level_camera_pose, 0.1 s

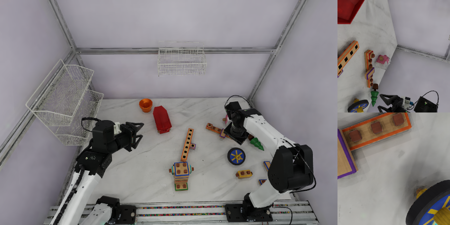R 350 746 455, 22 96 17, 68 -2 -74, 55. L -119 591 399, 58 41 71, 15 -90 40, 55. Camera 878, 0 76 65, 100 0 0
R588686364522596517568498426055 L470648350558541571515410540055

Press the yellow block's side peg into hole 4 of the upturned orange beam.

R592686354512599507561498420055
